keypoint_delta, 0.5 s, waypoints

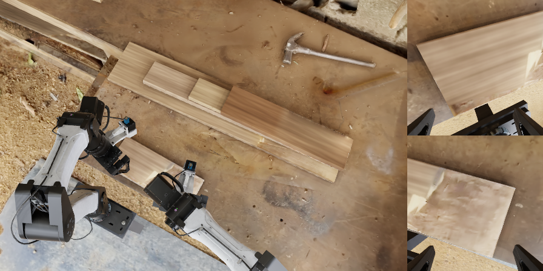R -66 1082 166, -5 95 32, 96 14 -24, 95. L -261 1084 279, 24 96 -12, 69 -25 -68, 95. Camera 1144, 0 95 31, 100 0 0

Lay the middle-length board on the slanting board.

R496534503500500499500499500 L506530502500503503499500504
